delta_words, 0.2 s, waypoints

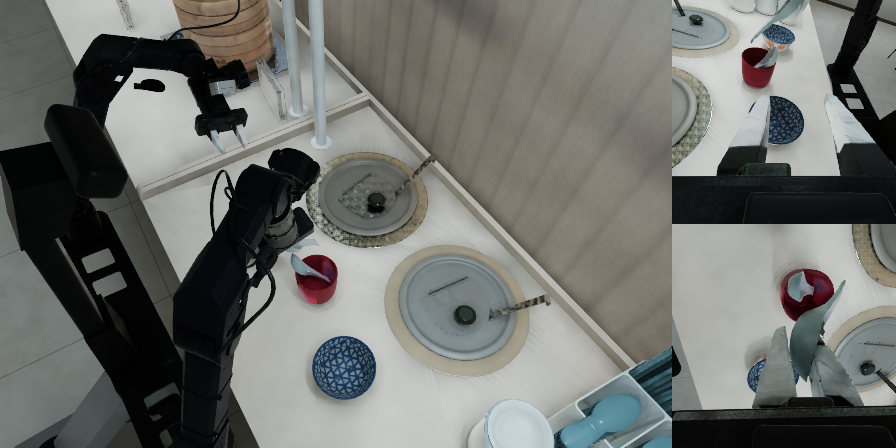R -92 706 442, 2 97 25, 82 -16 55, 12. L -213 690 674, 46 21 -86, -83 -26 -50, 43. Camera 920, 0 82 57, 100 1 0

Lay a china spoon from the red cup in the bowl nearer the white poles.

R left 5 up 27 away 11 tipaway 8 ccw 7 tipright 1 close 12 L up 2 tipaway 0 close 1
